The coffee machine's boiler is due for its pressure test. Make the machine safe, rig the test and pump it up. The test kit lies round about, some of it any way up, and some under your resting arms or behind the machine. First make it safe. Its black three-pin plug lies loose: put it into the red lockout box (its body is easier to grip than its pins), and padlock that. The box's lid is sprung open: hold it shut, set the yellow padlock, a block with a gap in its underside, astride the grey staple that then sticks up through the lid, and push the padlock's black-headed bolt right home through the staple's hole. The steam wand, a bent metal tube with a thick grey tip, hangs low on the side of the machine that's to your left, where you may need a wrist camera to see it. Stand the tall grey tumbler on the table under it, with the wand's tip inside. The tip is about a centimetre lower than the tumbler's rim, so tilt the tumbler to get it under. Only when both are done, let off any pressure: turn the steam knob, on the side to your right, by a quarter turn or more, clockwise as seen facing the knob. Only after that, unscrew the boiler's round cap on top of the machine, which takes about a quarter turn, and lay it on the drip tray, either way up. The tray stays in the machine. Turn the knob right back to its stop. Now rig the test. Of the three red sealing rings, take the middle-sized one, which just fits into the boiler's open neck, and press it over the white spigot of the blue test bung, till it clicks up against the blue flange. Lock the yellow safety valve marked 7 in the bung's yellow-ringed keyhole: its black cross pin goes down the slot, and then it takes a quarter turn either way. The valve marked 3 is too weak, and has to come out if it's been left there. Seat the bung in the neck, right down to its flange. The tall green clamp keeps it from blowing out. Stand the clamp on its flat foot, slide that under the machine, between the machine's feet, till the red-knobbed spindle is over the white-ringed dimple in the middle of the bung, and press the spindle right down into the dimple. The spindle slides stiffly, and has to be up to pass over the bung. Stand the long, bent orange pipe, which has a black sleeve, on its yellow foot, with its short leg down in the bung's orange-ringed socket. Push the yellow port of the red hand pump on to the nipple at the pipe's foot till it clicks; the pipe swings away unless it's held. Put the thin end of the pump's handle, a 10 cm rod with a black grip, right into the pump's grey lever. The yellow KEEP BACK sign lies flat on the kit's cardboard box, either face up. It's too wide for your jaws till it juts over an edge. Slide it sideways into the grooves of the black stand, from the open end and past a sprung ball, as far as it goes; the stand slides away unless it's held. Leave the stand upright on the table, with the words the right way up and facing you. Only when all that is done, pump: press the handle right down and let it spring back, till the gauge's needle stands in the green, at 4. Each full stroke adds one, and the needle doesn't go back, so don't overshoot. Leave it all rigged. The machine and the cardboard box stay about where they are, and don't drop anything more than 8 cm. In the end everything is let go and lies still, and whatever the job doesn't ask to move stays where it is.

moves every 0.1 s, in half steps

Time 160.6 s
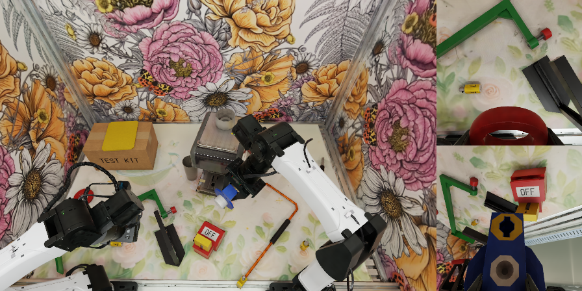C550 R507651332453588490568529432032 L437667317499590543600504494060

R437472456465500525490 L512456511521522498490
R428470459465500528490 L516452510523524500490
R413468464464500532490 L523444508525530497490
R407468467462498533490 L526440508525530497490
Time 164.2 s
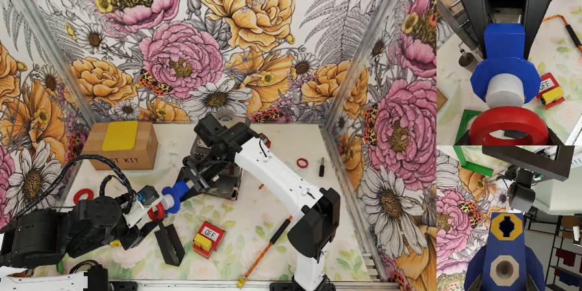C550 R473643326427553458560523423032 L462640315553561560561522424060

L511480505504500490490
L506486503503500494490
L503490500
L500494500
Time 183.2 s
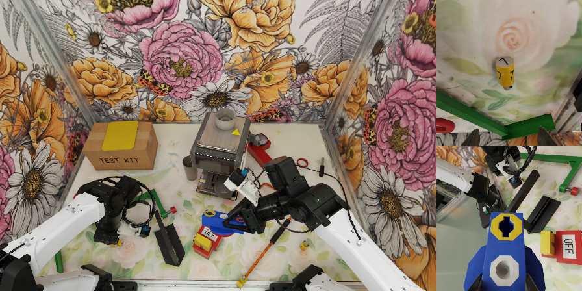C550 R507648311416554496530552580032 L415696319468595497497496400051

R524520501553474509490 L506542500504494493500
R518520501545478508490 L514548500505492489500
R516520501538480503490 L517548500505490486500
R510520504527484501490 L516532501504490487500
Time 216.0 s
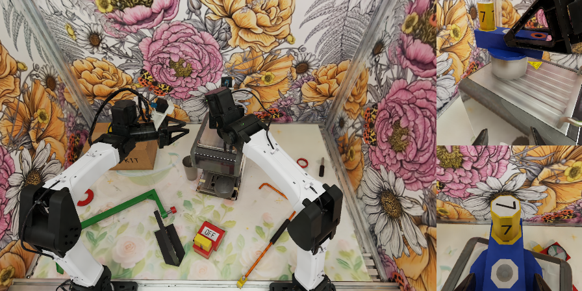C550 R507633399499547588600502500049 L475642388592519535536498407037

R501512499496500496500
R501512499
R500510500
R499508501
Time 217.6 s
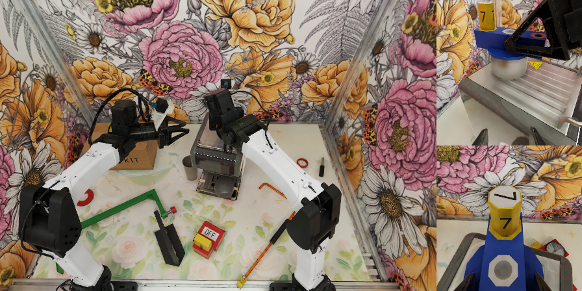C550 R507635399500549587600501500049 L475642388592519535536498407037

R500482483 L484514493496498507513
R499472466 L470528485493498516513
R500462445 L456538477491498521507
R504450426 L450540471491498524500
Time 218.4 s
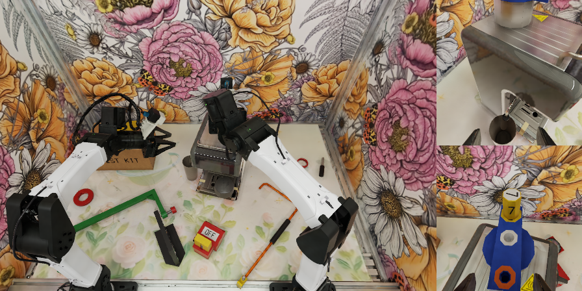C550 R507625387497547588600501504049 L461652383584541535540496408049

R525456457511478500500 L434568453481500534500
R518456464513472501500 L435566452481500534500
R508462474511478503500 L435566449481502534500
R504468487510486504500 L435566449480502536500
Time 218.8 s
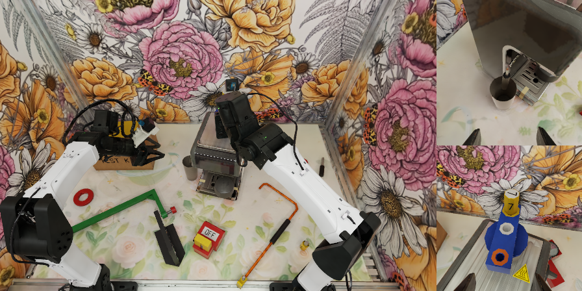C550 R509620381488544589599499513049 L451661378576557532542495409049

R500480497507492504500 L438564449481502534500
R500492500506494503500 L435562449481502534500
R501492499504494504500 L434564448481502534500
R503492497504496504500 L435564446479500533500
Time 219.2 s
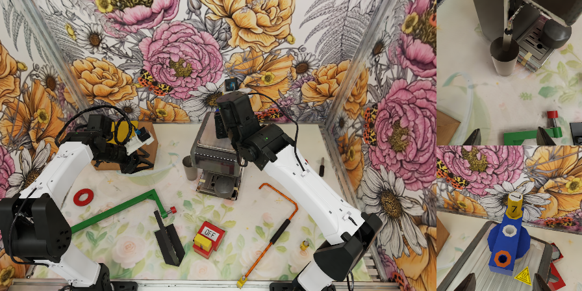C550 R509620381487543589599499515049 L442667373566569529544496410049

R506486497504496504500 L434570442477500533500
R506484497504498504500 L434574439475500534500
R504488498 L435574440474500533500
L434574439474500533500
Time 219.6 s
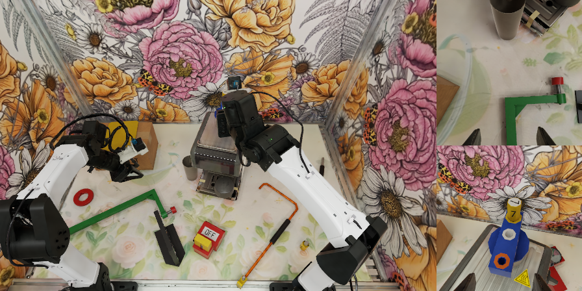C550 R509617381484541590599501517049 L431676368551582524547497412049

R499506501 L434574439474500533500
R499508501 L434570439474500533500
R500506500 L434570439474500533500
R500506500 L432568438474500533500
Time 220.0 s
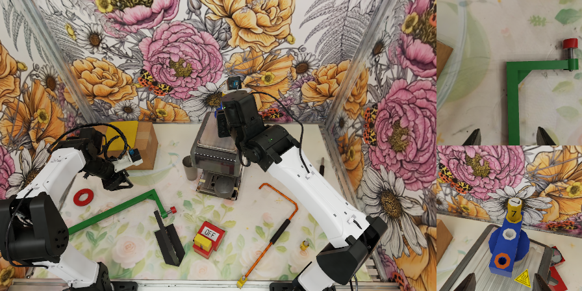C550 R509618381484541590599501517049 L421685362537591518549498413049

R500506500 L435568438474500533500
R500504500 L434568436474500533500
L434566439474500533500
L435562443475500532500
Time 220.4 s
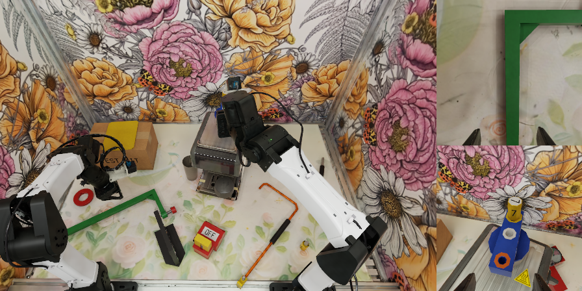C550 R509618381484541590599501517049 L411694356521597510551498414049

L454548456481502523500
L461544460482502519500
L467544462482502516500
L468544461480500515500
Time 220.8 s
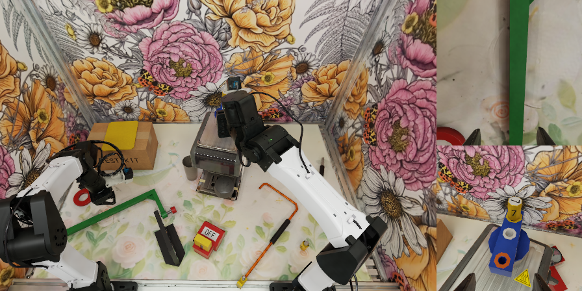C550 R509618381484541590599501517049 L404697353510599506551500414049

L475542462480500512500
L479540464482500510500
L484540465482500507500
L487540465482500505500
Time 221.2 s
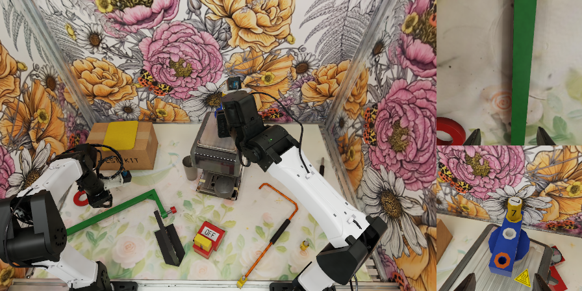C550 R509618381484541590599501517049 L401700352504600504552502415049

L487538465482500505500
L489538465482502505500
L491536466482502505500
L495534468482502502500
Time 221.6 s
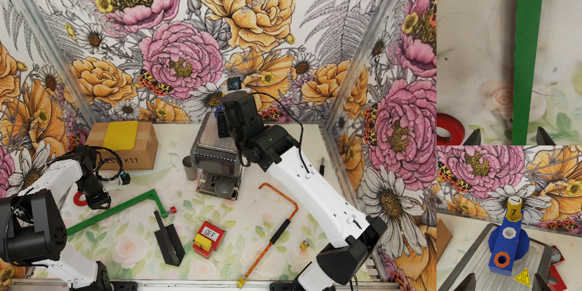C550 R509618381484541590599500517049 L398701351500600503552502415049

L499530469483500500500
L502528469484500499500
L504526470484500496500
L504526470484500496500
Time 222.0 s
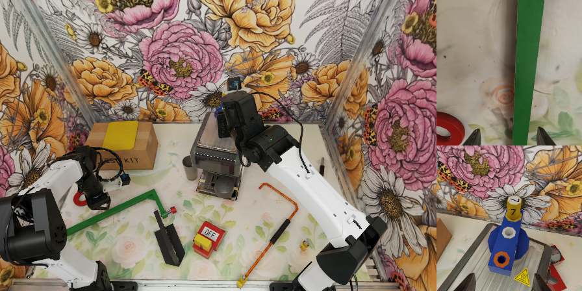C550 R510618381485541590599500517049 L398702350499600502552502415049

L505526472484500496500
L507522473486502497500
L505512480491502497500
L504504487
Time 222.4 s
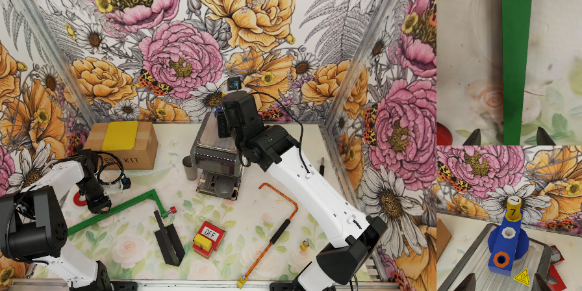C550 R510618381485541590599500517049 L398705348500600497552497415049

L501500493
L501498496
hold
L500516497
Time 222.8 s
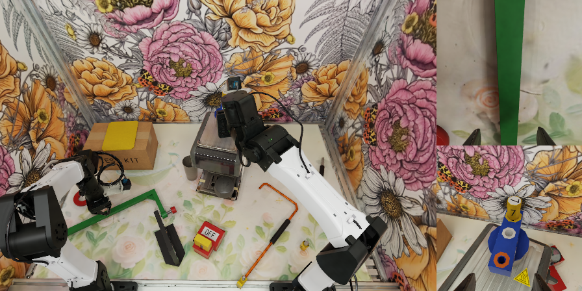C550 R510618381485541590599500517049 L398705347501600496552496414049

L501530499
L500536500
L499534510
L496530516
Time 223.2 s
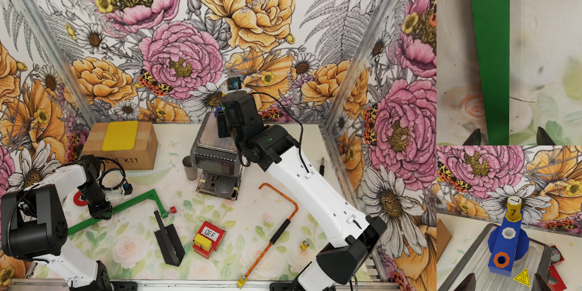C550 R510618381485541590599500517049 L399709344501600493552493415049

L498526517506500500500
L496524516
L497522514
L499520513506498500500
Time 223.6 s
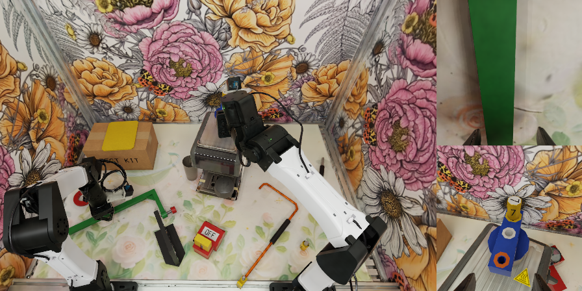C550 R510618381485541590599500517049 L399713345501600493552494415049

L499518513506498500500
L499518513
L499512513
L500510511
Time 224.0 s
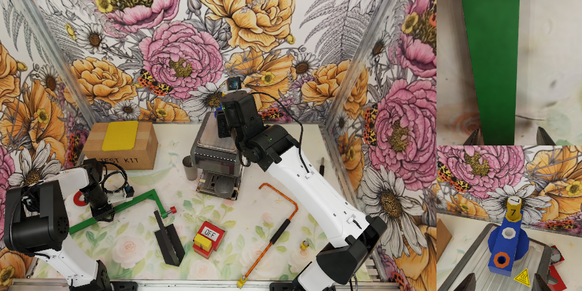C550 R510618381485541590599500517049 L399715345501600494552494415049

L499506513
L499504510
L499504510
L500504508
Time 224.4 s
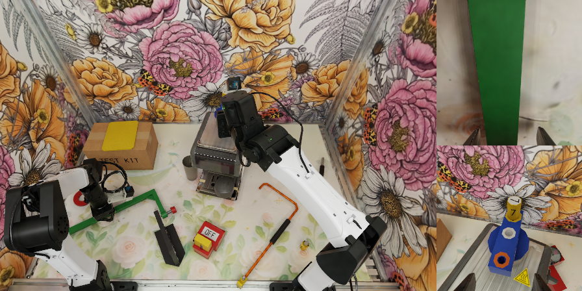C550 R510618381485541590599500517049 L398715345501600495552495415049

L500504508
L500502506
hold
hold
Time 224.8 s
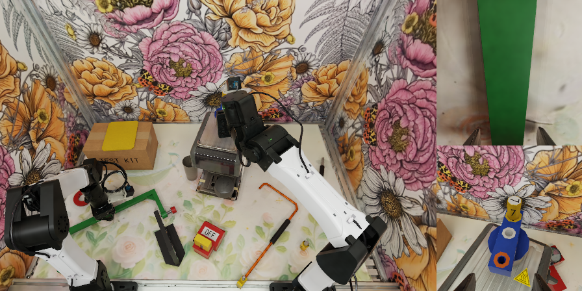C550 R510618381485541590599500517049 L398716346501600496552496415049

hold
L503500500501500499460
L501500499500500500460
L501500499500500500469
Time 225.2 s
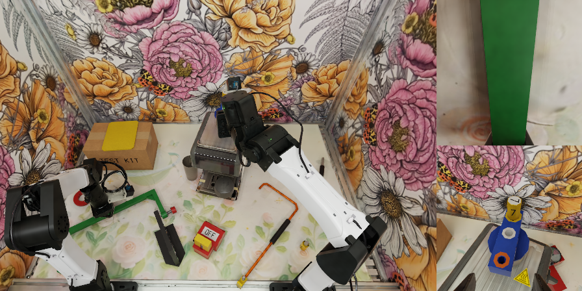C550 R510618381485541590599500517049 L398716346501600496552496415021

L501500499500500500480
L501500499500500500480
L501500499500500500480
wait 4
L501454499
L501408499
L502372507507496493490
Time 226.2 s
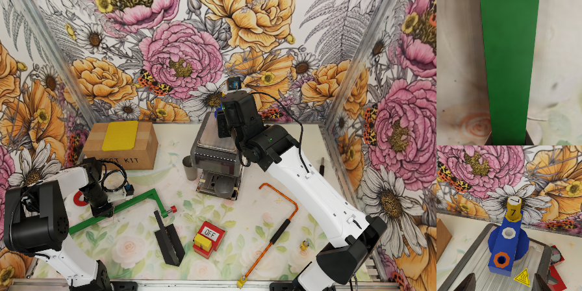C550 R510618381485541590599500517049 L399712347503600496552495415021

L499346518517490488490
L498352523524484481490
L502368516525480474490
L507378515526480470490
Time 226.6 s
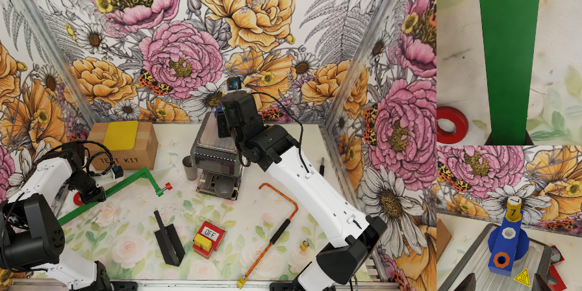C550 R510618381485541590599500517049 L398693352512599511559501420021

L512376522530480468490
L512368531535480467490
L514362538540480467490
L514360538542478465490
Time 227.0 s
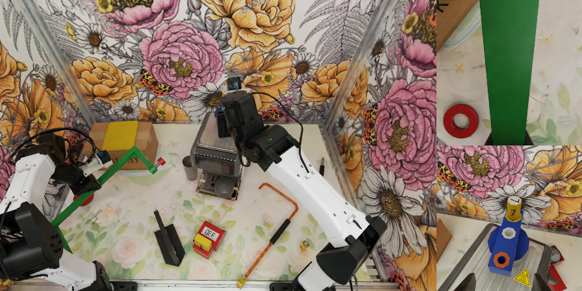C550 R510618381485541590599500517049 L398678357525593527569502427021

L516360538542478465490
L519358541545478465490
L521354545547478465490
L526352550550478465490
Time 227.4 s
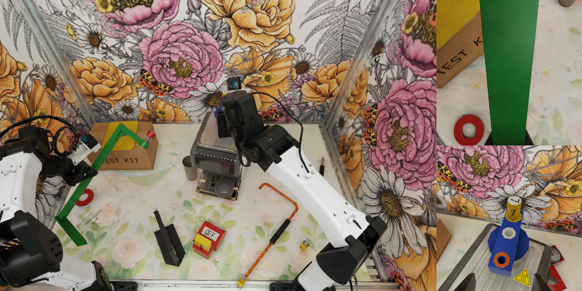C550 R510618381485541590599500517049 L399664362534583544578501437021

L529348556554478466490
L535348562557478469490
L538344567563478472490
L545344571566480475490
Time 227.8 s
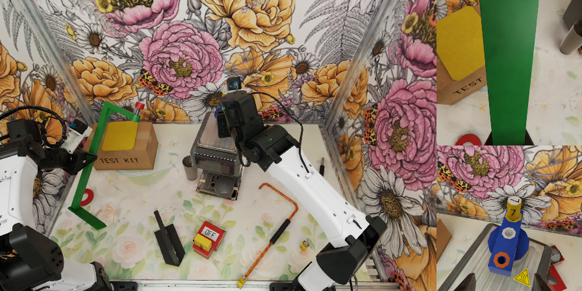C550 R510618381485541590599500517049 L402651368536569563586500450021

L541372556555488480490
L542376557555488480490
L545374566558484480490
L555362575566482483490
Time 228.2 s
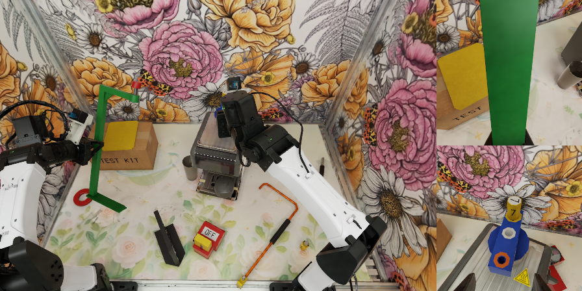C550 R510618381485541590599500517049 L409644375537556574590497457021

L541368561561486489490
L534352563568480490490
L534342569573474490490
L525354555566478494490
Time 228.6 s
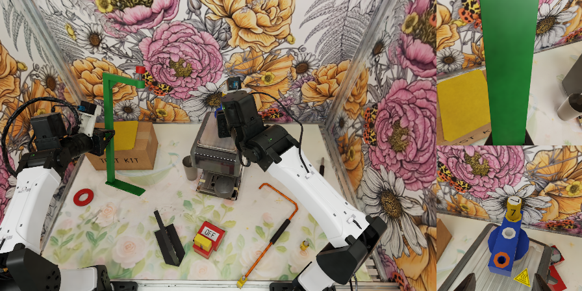C550 R510618381485541590599500517049 L417640383534543583593497463021

L534338557572478491490
L514346541564480494490
L499358530558482497490
L515348536563482492490
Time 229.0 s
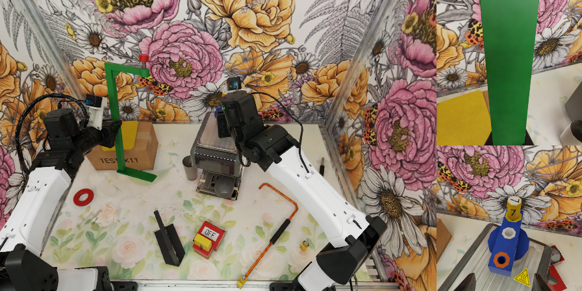C550 R510618381485541590599500517049 L420634388529533590595499470021

L532336550572478489490
L532342545568482490490
L515354531561486492490
L509342534566480489490
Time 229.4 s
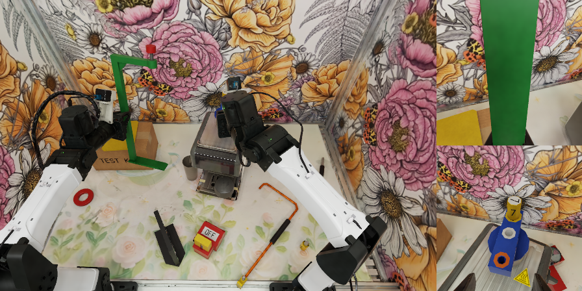C550 R510618381485541590599500517049 L427630394526524594596500473021

L501348525562480490490
L503354520559484490490
L516344524565484487490
L509344517563484489490
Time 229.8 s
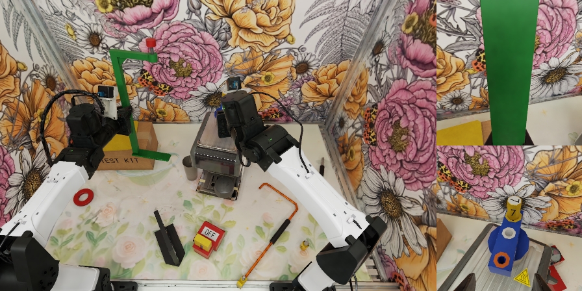C550 R510618381485541590599500517049 L429628398520517596598501479021

L506350511561488489490
L494354500555490489490
L490352493554490490490
L491356492552492492490
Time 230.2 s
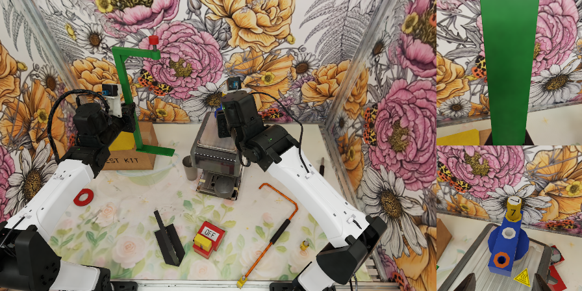C550 R510618381485541590599500517049 L430627400518513597598501482021

L510344510562488487490
L511348508562490487490
L514356508559492487490
L520376514558490486490
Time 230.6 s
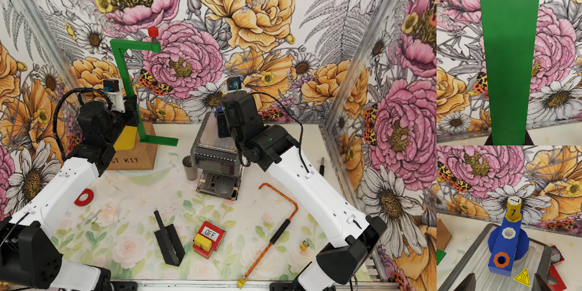C550 R510618381485541590599500517049 L433621403515502599599501485021

L527388526561484486490
L537412533562484487490
L536430529562486487490
L523448514558488492490
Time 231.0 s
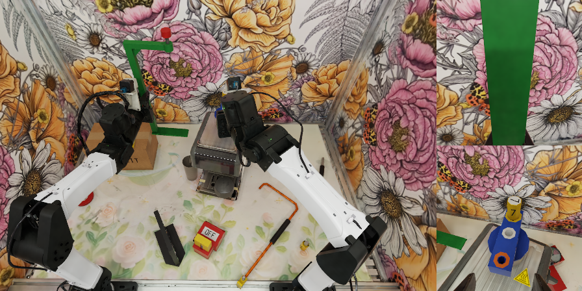C550 R510618381485541590599500517049 L441625411511492599599501489021

L510462501554488493490
L501464493548490493490
L504476493542494496490
L508486491540498496490
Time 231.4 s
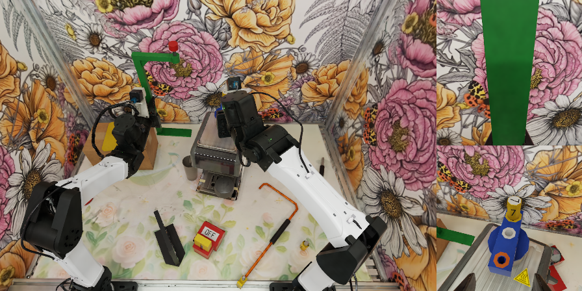C550 R510618381485541590599500517049 L443633413508486599600503492021

L513496490537500496490
L510482487534500496490
L513486490528504497490
L514486491527506495490
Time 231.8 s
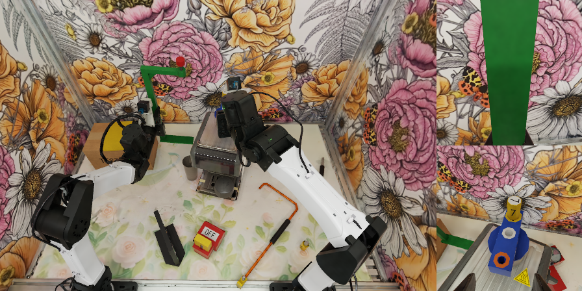C550 R510618381485541590599500517049 L445645415509487599599505491021

L514486491525506494490
L521504495515512493490
L527516498506516494490
L525500497507516493490
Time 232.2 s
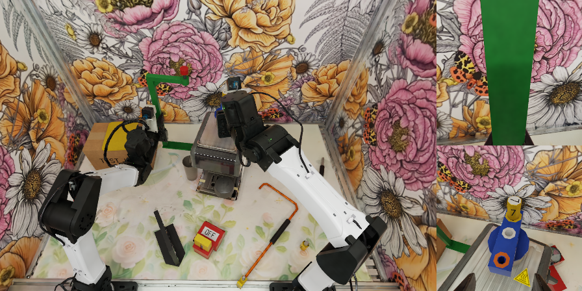C550 R510618381485541590599500517049 L446654416513493599599505488021

L525500497503518491490
L523504500500518492490
L521508501500516492490
L520508502500516492490
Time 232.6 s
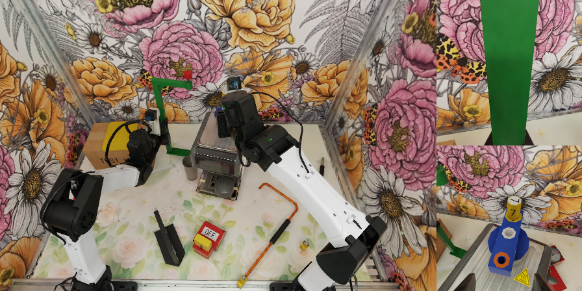C550 R510618381485541590599500517049 L450660416520501598598502480021

L517500502503512494490
L510488501508508494490
L506478503513506493490
L503474503515504493490
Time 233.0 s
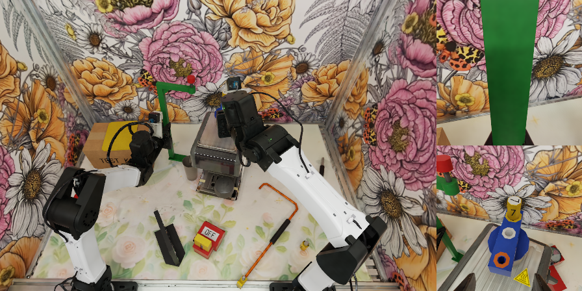C550 R510618381485541590599500517049 L451666416523507597597500477021

L501474501517504491490
L501476501518504493490
L501476501518504493490
L500468503520502494490
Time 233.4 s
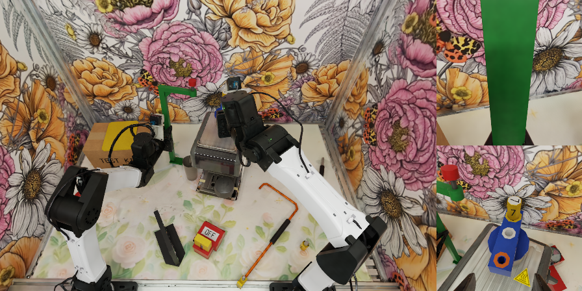C550 R510618381485541590599500517049 L452670416524510597597500476021

L497454503524502492490
L497448503524502492490
L499448501524502492490
L497448503524500492490
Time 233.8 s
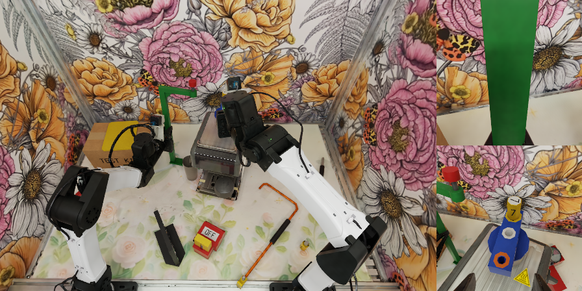C550 R510618381485541590599500517049 L452670416525510596597499475021

L497448503524500492490
L496448502524500492490
L496452502521500492490
L499458501518500495490
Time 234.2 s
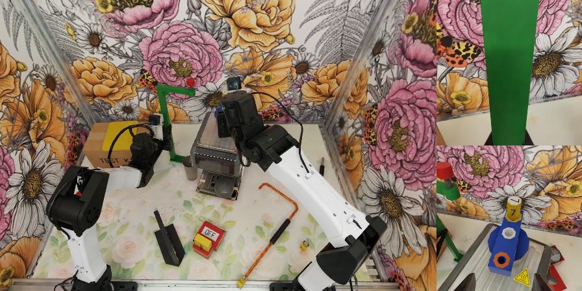C550 R510618381485541590599500517049 L451668416525505597597499475021

L500466500515500495490
L501474499511500497490
L501484499507500498490
L501494499
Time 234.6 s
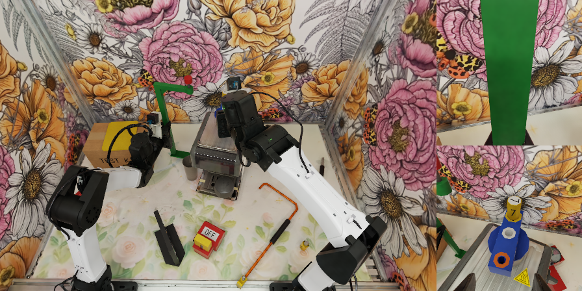C550 R510618381485541590599500517049 L451664416525499597597499475021

hold
L501504499
L503504500
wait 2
L504512498
L507520498499502501490
L507522498
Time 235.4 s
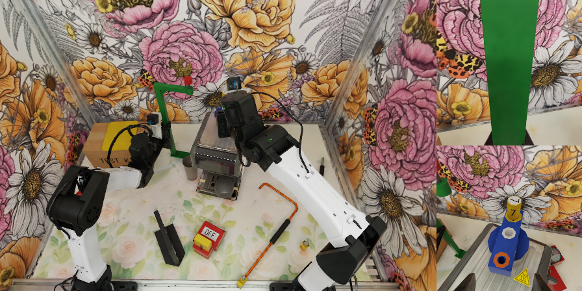C550 R510618381485541590599500517049 L451665416525499597597499475021

L506524497500502500490
L508520497
L508514497503504500490
L508506497
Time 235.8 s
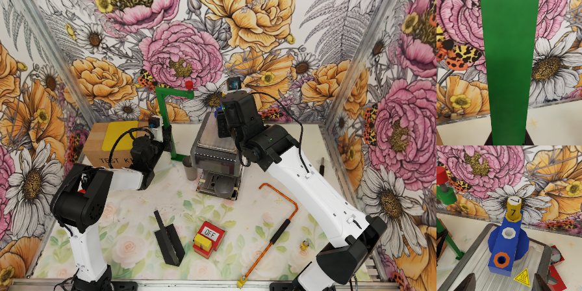C550 R510618381485541590599500517049 L451669416525501597597499475021

L508504497506504500490
L508506497
L507504498
L507504498
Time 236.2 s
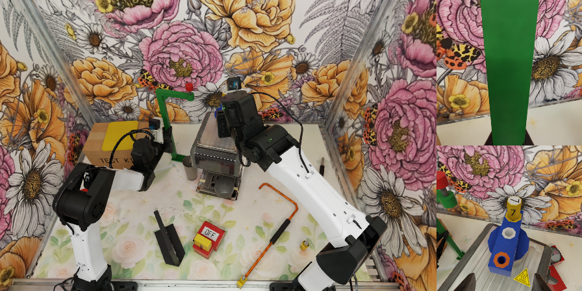C550 R510618381485541590599500517049 L452671416525500597597499475021

L507498498
L506498497
L506500497
L506500497
